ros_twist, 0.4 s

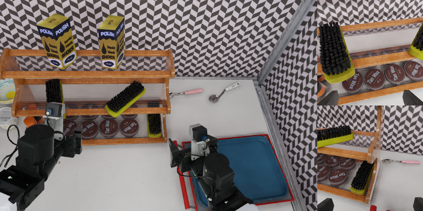R 362 -167 185, 93 25 -27, 27 -96 0, 92. L 393 174 212, 87 -15 -46, -17 -99 0, 76. Camera 9 -3 895, 55 -11 -83, -6 -99 9

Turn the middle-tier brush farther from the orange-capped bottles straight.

right_twist: {linear: {x: 0.000, y: 0.000, z: 0.000}, angular: {x: 0.00, y: 0.00, z: 0.00}}
right_gripper: {position: 0.092}
left_twist: {linear: {x: 0.037, y: -0.130, z: 0.008}, angular: {x: 0.00, y: 0.00, z: -0.45}}
left_gripper: {position: 0.081}
